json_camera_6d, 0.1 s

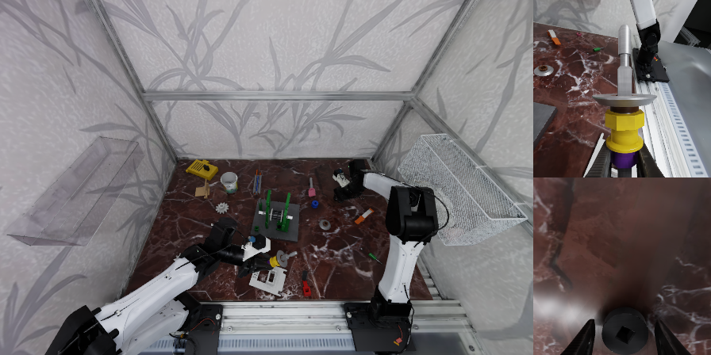R 360 96 937, -9 40 91, 95 -25 20, 54. L 8 272 609, 92 33 22, -3 62 -78, 22. Camera 800, 0 -64 -77
{"right": {"position": [0.360, 0.096, 0.937], "rotation": [-0.305, -0.885, 0.352, 0.948, -0.246, 0.203], "gripper": 0.054}, "left": {"position": [0.008, 0.272, 0.609], "rotation": [0.397, -0.708, -0.584, -0.033, 0.625, -0.780], "gripper": 0.022}}

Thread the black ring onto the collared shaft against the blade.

{"right": {"position": [0.359, 0.096, 0.938], "rotation": [-0.300, -0.888, 0.350, 0.949, -0.239, 0.207], "gripper": 0.054}, "left": {"position": [0.008, 0.272, 0.609], "rotation": [0.397, -0.708, -0.584, -0.034, 0.625, -0.780], "gripper": 0.011}}
